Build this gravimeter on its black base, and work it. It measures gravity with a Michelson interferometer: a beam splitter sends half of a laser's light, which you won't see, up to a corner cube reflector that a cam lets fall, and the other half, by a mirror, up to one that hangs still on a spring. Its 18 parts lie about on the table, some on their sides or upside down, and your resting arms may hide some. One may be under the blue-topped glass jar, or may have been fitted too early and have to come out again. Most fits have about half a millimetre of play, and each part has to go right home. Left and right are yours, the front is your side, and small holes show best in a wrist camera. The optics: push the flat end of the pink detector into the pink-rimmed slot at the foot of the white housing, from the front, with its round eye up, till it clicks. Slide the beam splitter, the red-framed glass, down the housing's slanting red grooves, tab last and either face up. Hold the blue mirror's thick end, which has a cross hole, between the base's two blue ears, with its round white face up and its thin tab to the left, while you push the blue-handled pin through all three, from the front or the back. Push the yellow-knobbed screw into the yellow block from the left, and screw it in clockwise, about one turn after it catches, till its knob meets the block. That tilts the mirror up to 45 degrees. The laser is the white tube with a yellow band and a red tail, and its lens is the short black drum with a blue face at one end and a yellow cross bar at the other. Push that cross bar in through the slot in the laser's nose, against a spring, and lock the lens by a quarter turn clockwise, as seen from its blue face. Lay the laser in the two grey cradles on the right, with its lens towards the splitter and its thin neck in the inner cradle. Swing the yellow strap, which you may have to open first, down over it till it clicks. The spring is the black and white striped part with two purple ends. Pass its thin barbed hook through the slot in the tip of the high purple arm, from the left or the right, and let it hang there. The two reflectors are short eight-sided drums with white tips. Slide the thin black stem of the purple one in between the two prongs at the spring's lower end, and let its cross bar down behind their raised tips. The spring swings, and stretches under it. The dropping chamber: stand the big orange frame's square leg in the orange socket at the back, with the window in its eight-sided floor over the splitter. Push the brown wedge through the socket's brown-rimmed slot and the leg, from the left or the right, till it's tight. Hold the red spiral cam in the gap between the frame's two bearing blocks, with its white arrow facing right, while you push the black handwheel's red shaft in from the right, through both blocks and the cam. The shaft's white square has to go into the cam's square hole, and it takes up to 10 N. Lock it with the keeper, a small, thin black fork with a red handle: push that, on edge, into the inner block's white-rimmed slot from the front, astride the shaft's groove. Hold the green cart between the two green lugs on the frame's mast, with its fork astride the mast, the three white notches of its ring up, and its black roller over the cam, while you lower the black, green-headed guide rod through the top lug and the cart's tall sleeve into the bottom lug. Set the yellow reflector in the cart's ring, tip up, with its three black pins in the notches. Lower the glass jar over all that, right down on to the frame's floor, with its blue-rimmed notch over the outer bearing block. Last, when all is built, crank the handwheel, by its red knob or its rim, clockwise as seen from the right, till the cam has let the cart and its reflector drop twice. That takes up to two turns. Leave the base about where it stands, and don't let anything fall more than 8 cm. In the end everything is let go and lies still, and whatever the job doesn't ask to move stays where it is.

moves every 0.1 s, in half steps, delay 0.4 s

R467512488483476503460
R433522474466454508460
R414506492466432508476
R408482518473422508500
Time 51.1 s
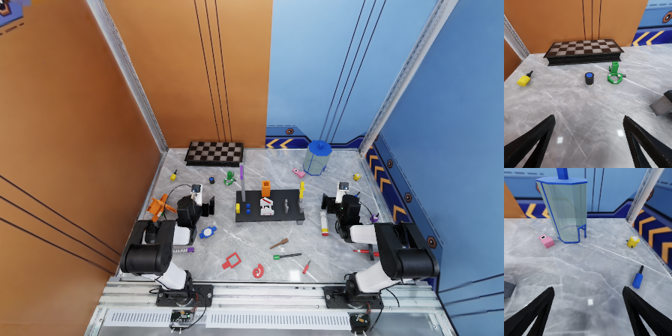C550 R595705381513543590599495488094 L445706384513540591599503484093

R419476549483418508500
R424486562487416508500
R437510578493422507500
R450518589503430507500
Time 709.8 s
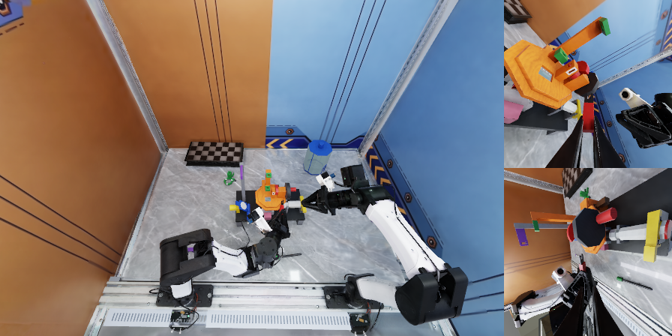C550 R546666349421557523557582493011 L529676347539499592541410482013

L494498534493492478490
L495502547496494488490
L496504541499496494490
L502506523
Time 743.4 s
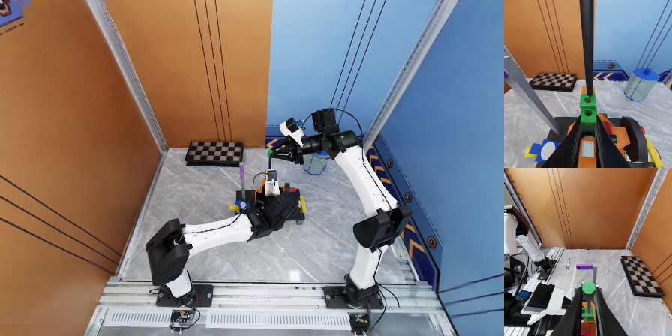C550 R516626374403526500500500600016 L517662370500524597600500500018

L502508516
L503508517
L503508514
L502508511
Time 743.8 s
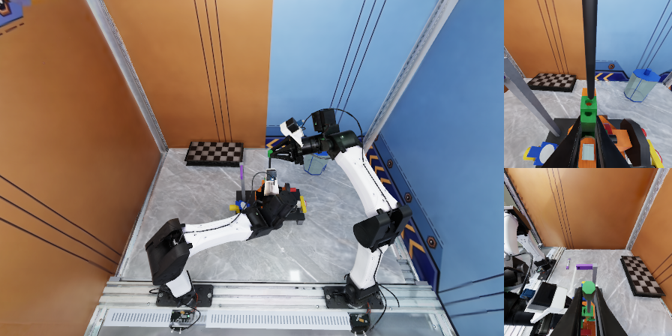C550 R516626374403526500500500600016 L517661371501524597600499499018

L503508507
L503508507
L503508507
L503508507
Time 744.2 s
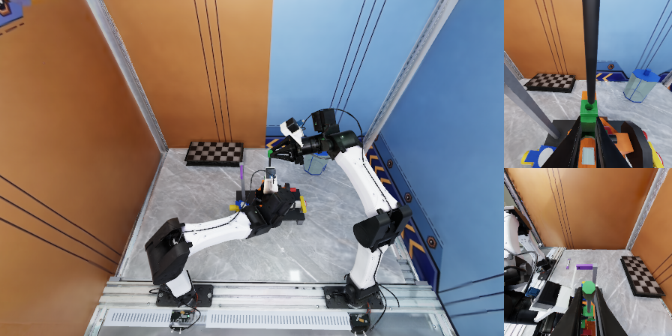C550 R516626374403526500500500600016 L517661373502524597600499498018

L503508507
L502508504
L502504501
hold
hold
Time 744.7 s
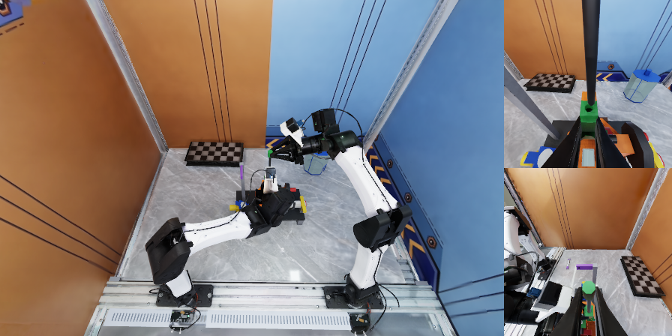C550 R516626374403526500500500600016 L517662373502524597600499499018

hold
R502502501501500506490
R505506503502502508490
R506506502503502507490
R507488500506502506490
R504472493510502507490
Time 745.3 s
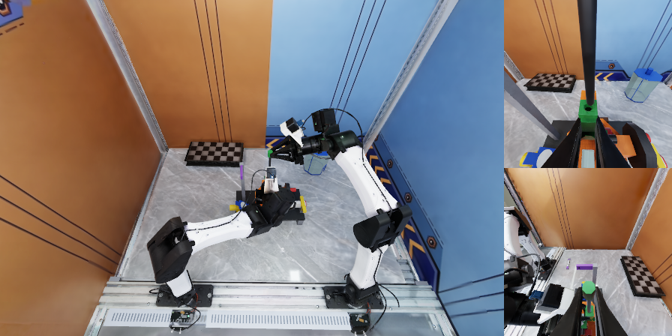C550 R516626374403525500500500600016 L517662374501525597600500499018

R506472492511502505490
R506474492509502504490
R506474494509502504490
R506476494508502503490
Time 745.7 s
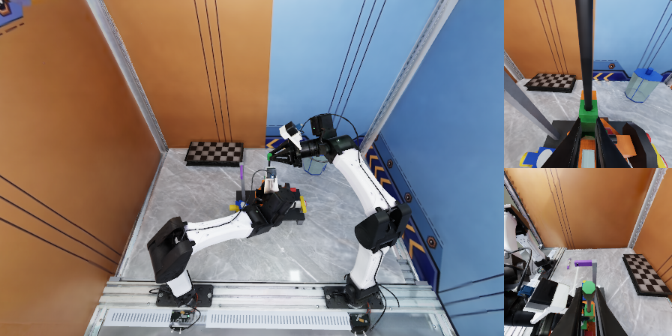C550 R516631375403524499500504600016 L517662374501525597600500499018

R506476494508502503490
R503480495508502503490
R502486497
hold
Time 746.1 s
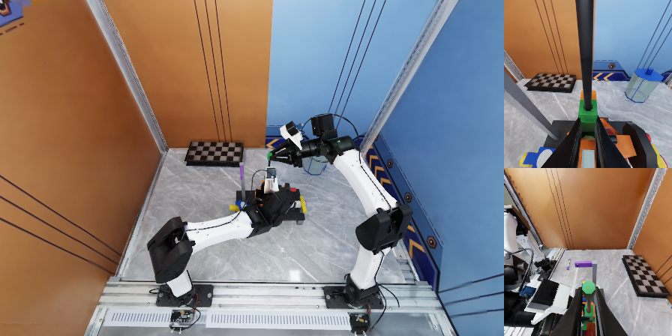C550 R516630375403523499500503600016 L517662374501525597600500499018

R501506503
R501510503
R501510503
R501508503
